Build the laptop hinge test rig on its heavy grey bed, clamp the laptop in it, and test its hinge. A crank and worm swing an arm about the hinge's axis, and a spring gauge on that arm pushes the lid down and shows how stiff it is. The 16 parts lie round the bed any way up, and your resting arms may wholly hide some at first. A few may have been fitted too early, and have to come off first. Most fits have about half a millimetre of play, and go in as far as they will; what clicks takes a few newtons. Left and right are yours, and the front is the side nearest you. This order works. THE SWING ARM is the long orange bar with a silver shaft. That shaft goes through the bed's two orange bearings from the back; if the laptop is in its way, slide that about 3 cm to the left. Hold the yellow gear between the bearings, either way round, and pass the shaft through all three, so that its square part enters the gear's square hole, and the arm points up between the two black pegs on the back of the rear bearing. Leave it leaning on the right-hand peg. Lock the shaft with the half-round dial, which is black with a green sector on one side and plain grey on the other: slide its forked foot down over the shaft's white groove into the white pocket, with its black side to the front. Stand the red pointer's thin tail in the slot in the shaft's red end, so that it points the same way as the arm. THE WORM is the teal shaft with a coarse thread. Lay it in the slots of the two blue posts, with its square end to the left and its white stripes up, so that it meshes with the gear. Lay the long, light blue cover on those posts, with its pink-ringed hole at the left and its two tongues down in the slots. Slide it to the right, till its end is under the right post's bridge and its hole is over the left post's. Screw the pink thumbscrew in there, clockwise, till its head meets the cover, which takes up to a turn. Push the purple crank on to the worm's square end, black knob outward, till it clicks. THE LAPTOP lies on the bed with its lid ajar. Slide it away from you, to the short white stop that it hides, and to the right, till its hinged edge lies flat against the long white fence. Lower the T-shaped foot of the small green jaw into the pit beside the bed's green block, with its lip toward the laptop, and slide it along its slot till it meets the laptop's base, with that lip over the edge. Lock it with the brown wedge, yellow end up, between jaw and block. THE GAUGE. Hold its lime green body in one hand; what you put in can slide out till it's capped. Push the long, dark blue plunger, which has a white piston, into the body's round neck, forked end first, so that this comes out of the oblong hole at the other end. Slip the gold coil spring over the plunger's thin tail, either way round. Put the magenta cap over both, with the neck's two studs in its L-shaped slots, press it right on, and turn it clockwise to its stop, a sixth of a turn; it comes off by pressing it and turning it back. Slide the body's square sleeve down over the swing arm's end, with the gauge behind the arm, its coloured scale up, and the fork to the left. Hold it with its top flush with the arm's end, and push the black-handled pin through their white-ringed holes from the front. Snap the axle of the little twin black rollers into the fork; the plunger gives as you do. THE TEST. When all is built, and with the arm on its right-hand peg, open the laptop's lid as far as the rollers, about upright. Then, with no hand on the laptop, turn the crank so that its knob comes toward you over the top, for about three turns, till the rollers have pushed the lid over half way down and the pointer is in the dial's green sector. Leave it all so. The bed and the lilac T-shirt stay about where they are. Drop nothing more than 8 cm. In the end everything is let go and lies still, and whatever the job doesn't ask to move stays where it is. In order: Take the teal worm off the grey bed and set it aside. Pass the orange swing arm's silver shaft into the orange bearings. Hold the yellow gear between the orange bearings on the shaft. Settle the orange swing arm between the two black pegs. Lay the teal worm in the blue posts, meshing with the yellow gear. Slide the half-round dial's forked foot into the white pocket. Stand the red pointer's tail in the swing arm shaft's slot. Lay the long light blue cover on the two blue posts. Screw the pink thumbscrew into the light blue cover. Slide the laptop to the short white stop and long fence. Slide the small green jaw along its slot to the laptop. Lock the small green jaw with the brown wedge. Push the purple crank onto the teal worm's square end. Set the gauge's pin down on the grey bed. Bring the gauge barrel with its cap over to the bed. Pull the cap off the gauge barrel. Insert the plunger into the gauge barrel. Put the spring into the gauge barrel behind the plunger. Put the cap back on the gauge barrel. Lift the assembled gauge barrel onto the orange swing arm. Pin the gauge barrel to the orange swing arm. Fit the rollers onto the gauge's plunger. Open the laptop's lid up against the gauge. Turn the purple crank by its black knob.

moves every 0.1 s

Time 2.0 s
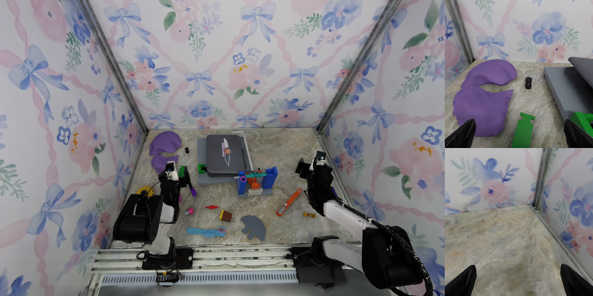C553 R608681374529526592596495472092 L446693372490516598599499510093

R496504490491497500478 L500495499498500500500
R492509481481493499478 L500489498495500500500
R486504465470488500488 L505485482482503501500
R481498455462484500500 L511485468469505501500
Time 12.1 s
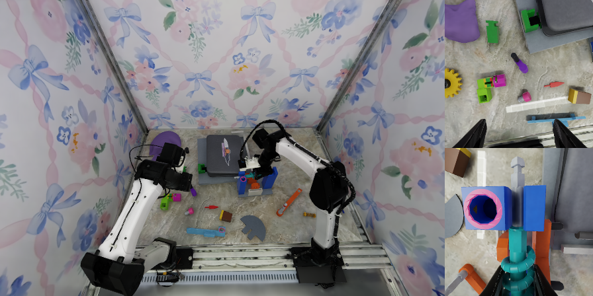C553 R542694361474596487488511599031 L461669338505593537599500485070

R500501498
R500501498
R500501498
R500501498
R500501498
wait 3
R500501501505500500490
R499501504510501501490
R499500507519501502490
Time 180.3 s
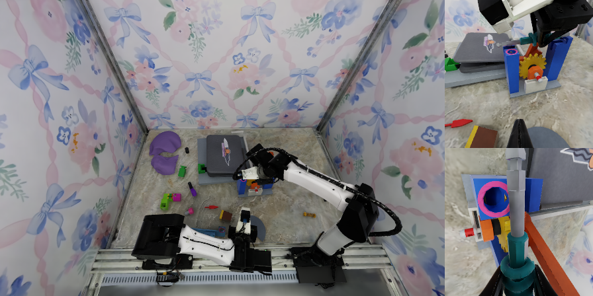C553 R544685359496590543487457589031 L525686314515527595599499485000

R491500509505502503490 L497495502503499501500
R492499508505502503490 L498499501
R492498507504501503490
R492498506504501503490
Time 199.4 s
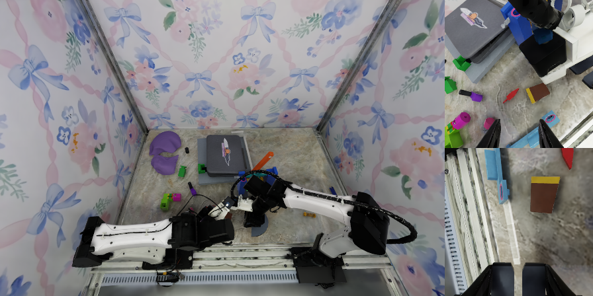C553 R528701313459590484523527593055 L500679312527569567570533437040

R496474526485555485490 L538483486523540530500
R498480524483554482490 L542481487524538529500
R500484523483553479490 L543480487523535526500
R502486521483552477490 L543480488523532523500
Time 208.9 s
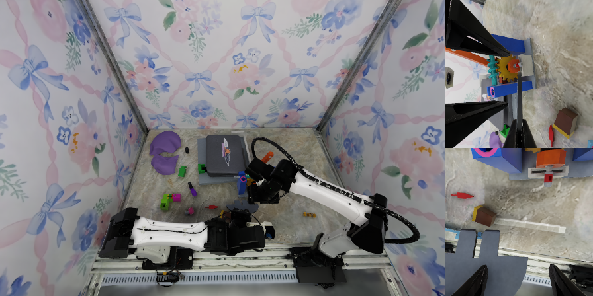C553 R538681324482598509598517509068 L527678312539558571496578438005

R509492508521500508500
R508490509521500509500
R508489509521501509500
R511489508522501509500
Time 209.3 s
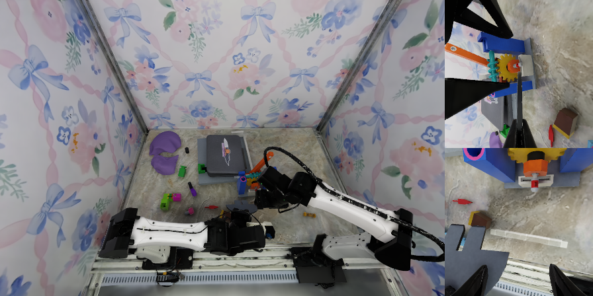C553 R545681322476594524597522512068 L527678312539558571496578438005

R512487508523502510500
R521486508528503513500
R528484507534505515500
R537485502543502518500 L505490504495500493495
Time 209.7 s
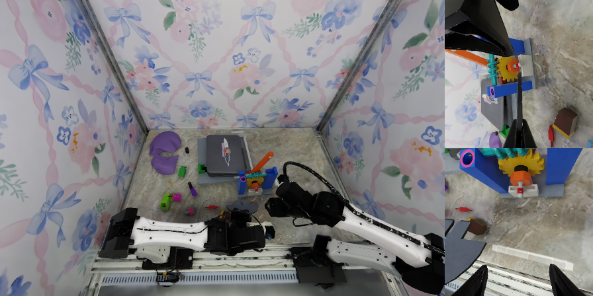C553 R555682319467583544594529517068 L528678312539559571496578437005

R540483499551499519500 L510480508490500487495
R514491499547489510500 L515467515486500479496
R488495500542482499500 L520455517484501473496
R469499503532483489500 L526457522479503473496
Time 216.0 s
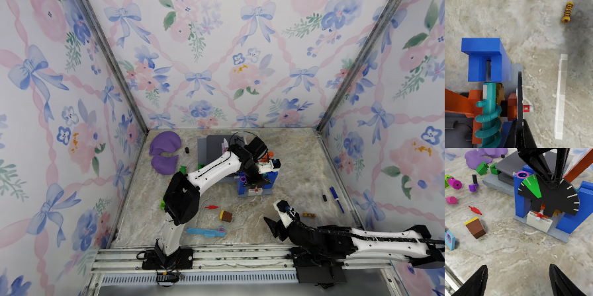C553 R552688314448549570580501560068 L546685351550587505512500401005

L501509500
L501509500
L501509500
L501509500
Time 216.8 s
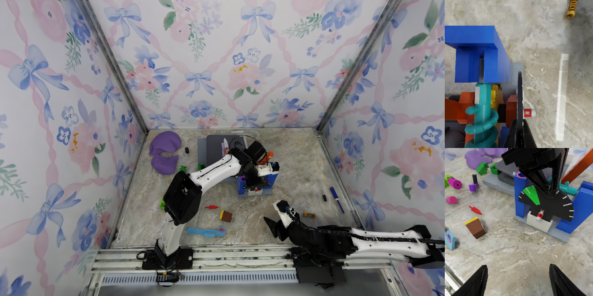C553 R552688314448549570580501560068 L546691352550587506512500401005

L501511500
L501511500
L501507500
L501504500
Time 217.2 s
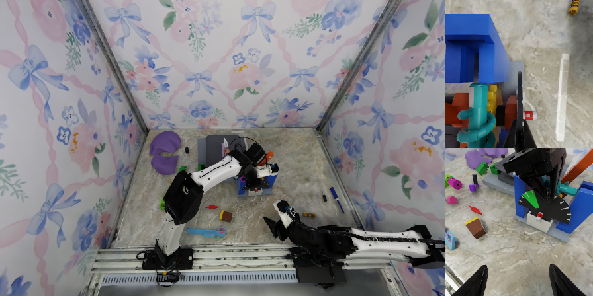C553 R552688314448549570580501560068 L546693352550587506512500401005

hold
hold
L500501500500500499514
L500501500500500499512
L500501500500500499510
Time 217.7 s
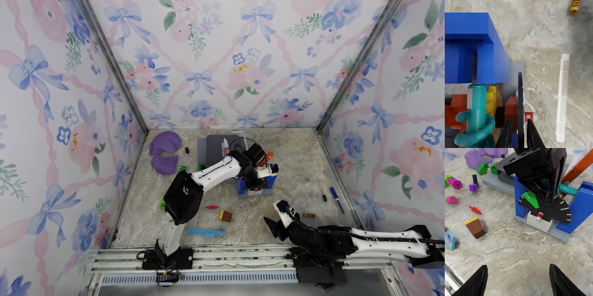C553 R552688314448549570580501560068 L546694352550586506512500401016

hold
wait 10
L497496499
L495493498
L492488498499500501500
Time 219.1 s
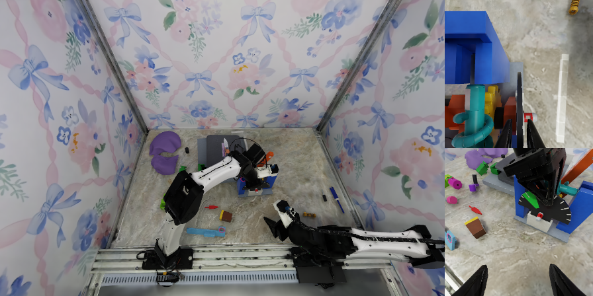C553 R552688314448549570580501560068 L546695351550586505512499401016

L489483498
L489478499
L491473500
L492472500503501499523
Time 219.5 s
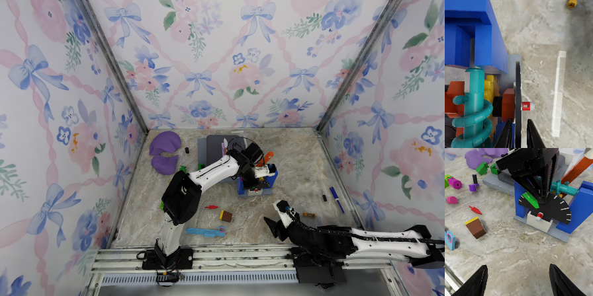C553 R552688314448549570580501560068 L543693350548588503512497401021

L493473500503501499523
L491476499503500501513
L489477499502500502500
L485477498503500504500
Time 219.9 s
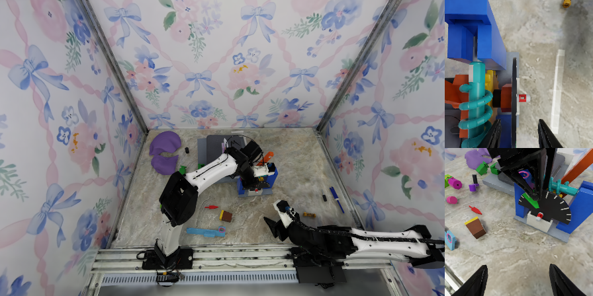C553 R552688314448549570580501560068 L541690349547588502512496401039

L482476498503500505500
L472476496503499510500
L464475494503499514500
L450477490503499521500
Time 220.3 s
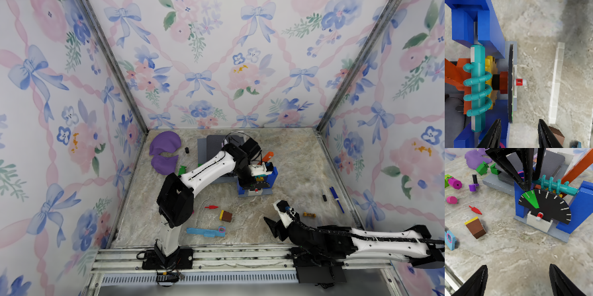C553 R552688314448549570580501560068 L535685347539592502513497401039

L438479485502500527500
L426487483503502533500
L418493481503503537500
L418514481502504537500
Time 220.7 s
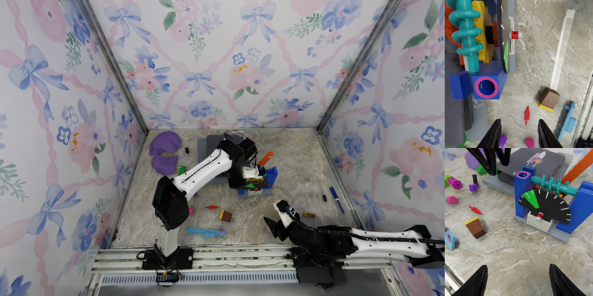C553 R552688314448549570580501560068 L518682342515599503512501401039

L420533480500505536500
L433551483499505530500
L448557491501505524500
L464549498503505517500
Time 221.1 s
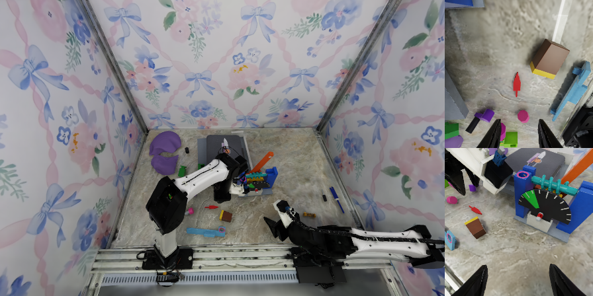C553 R552688314448549570580501560068 L499699333485599495507496400039

L474540503504505512500
L483527506505504508500
L486520505504503507500
L489511505503502506500
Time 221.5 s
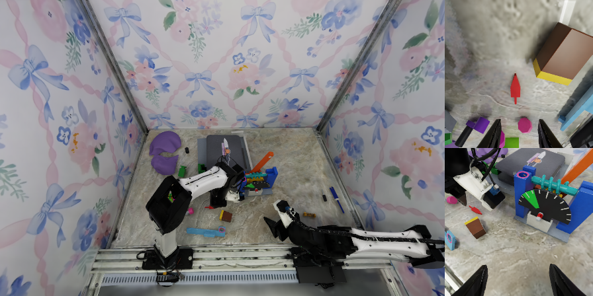C553 R552688314448549570580501560068 L495708333480598498505499400039

L491506504502502506500
L492503503501501506500
L491502501500501506500
L490502500500501506500
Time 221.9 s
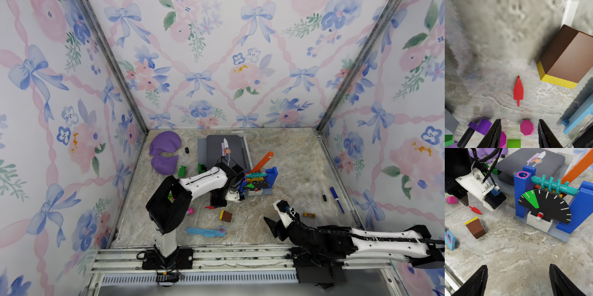C553 R552688314448549570580501560068 L495709334480598499505500400039

L490502500500501506500
L491502500499501506500
L492502499499501505500
L494502498498501504500
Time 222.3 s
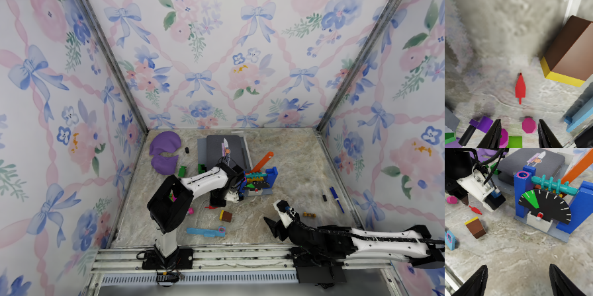C553 R552688314448549570580501560068 L493710334477597500504501400039

L496499498
L498499498
hold
hold
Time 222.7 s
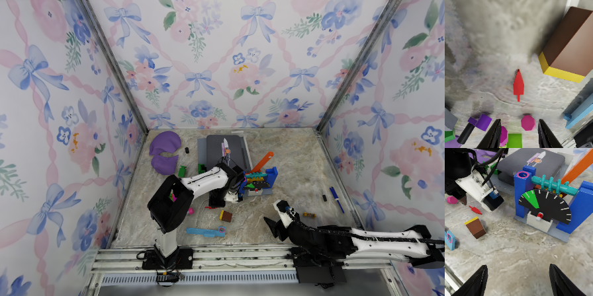C553 R552688314448549570580501560068 L492709333475597499503500400039

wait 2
L500505501
L499511501
L498519501
L497523501
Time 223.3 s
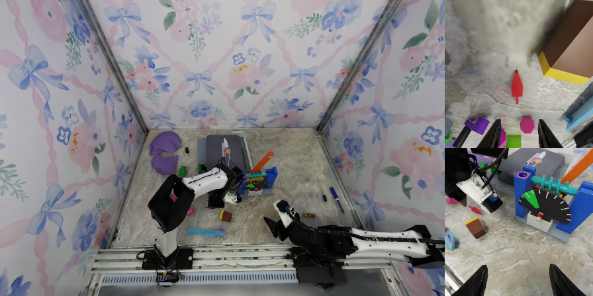C553 R552688314448549570580501560068 L491712333473596497503498400039

L499523502
L502517504502500498500
L503514505503500497500
L503512505503500497500
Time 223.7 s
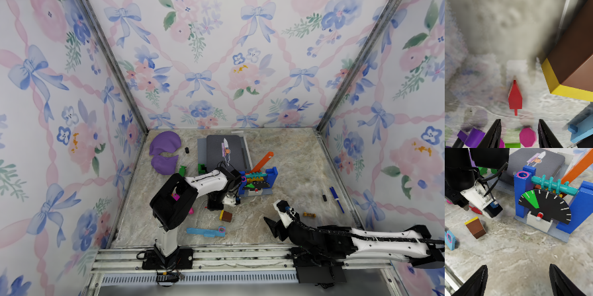C553 R552688314448549570580501560068 L490717333474596497504498400039

L501512504502500498500
L501512504
L502511503
L501511502
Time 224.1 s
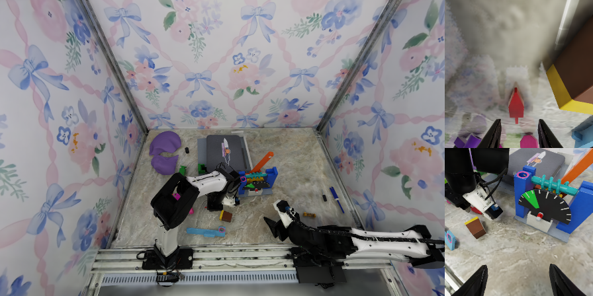C553 R552688314448549570580501560068 L490720333474596497504498400039

L501510502
L501508502
L502506503
L502504503
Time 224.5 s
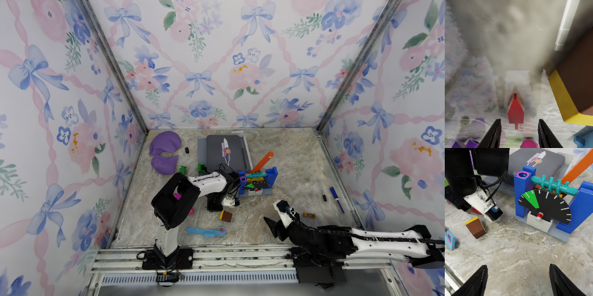C553 R552688314448549570580501560068 L490721333474597498504498400039

L502504503
L501503502
L501503502
L501502501
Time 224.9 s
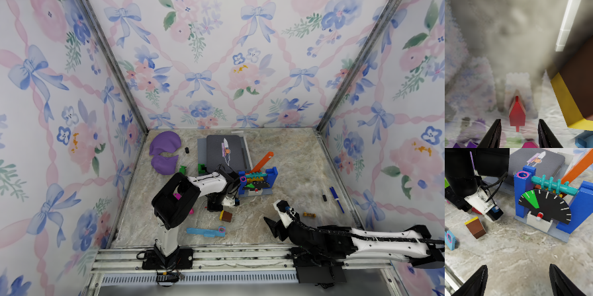C553 R552688314448549570580501560068 L490722333475597498504499400039

L501501501
hold
hold
hold
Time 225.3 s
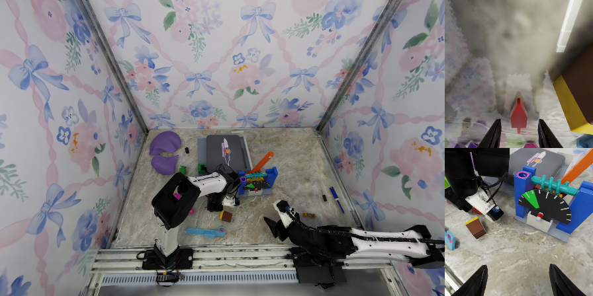C553 R552688314448549570580501560068 L490722334475597499504500400039

hold
L500501500
hold
L500503500
L500504500
L500505500
L500505500
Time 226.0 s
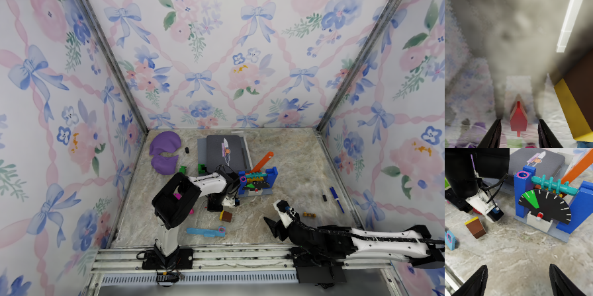C553 R552688314448549570580501560068 L490723333475597499504500400039

L500505500
L500505500
L500504500
L500500500
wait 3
L500500500500500500467
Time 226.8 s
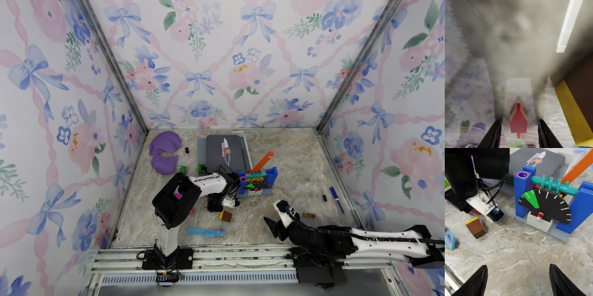C553 R552688314448549570580501560068 L490723333475597499504500400031

L500500500500500500467
L500500500500500500483
L500500500500500500492
L500500500500500500492
L500500500500500500492
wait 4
R507501502500497492500 L499493499
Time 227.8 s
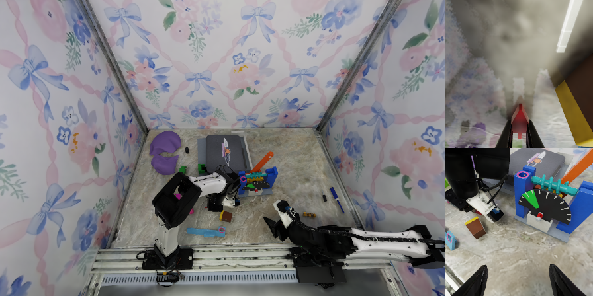C553 R552688314448549569580500560068 L490723333475597499504500400015

R513502505499495483500 L498486498499500501490
R523501508496490472500 L505471499505497504490
R531502509493487462500 L513456501512494507490
R539503509485482457500 L528448506524490507490
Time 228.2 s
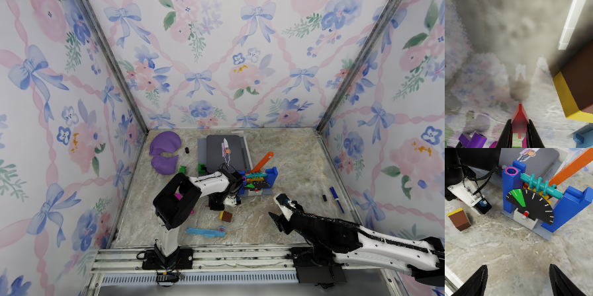C553 R558684320458561567577484562068 L493718334471596503505505400015

R544505507477478455500 L536447506531486507490
R549503509469474464500 L534452506534483504490
R549499507463470475500 L529457507534481502490
R549495510466469496500 L523466508532480500490
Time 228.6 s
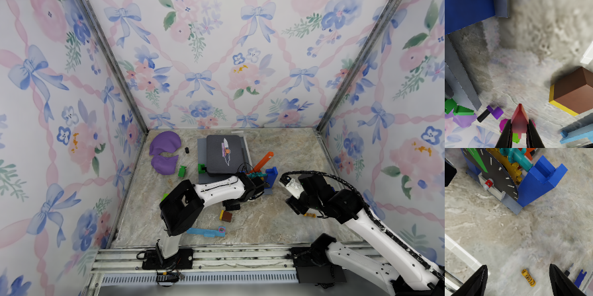C553 R577680332481587546567477571068 L507705336468590529514535407015

R543491511471468513500 L523470508532481499490
R540489510486471527500 L525471509533481495490
R532486511500473535500 L528470509535482491490
R520485506511477535500 L535468511541479484490
